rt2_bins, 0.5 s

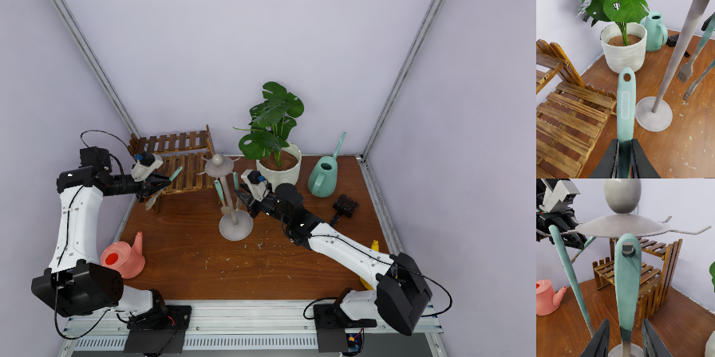R 304 30 319, 56 83 -8, 83 -56 0, 29. L 336 266 324, 49 -70 -52, -84 -53 -8, 12. Camera -108 -62 892, 62 0 -78, -1 -100 -1

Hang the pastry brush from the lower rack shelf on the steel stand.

0 116 111 128 128 128 128 172 99 110 145 91 118 122 255
